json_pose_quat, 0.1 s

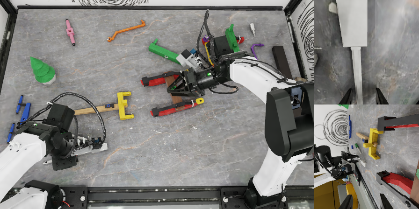R 321 -60 119, -16 89 -43, 11 -41 -90, 35. L 135 266 16, -5 -3 -100, -97 -25 5, 30. Camera -7 5 853, 36 -2 -93, -1 -100 2
{"right": {"position": [0.321, -0.060, 0.119], "rotation": [0.534, -0.840, -0.091, 0.037], "gripper": 0.035}, "left": {"position": [0.135, 0.266, 0.016], "rotation": [0.025, 0.791, -0.612, -0.009], "gripper": 0.030}}

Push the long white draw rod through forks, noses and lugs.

{"right": {"rotation": [0.534, -0.840, -0.091, 0.038], "gripper": 0.036}, "left": {"position": [0.142, 0.265, 0.015], "rotation": [0.011, 0.794, -0.608, 0.001], "gripper": 0.022}}
